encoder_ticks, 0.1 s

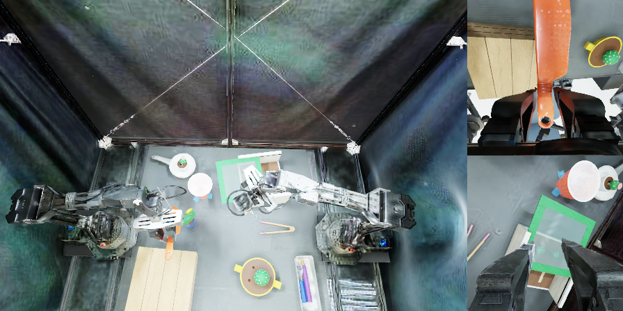R joints -13 -7 1 -1 69 -51, 99 -63 283, 11 43 -90, 77 54 35, 28. L joints 5 -24 19 -20 80 -89, -59 184 267, -33 -25 -91, 10 -97 23, 20. Camera -210 -10 1220, 43 -1 -90, 2 -100 2
1901,1969,2054,2041,2836,1473,28,2106,1771,2264,1817,2962,1041,20

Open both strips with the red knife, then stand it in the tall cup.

1952,1976,2011,2023,2805,1466,30,2213,1809,2214,1737,2960,1104,0
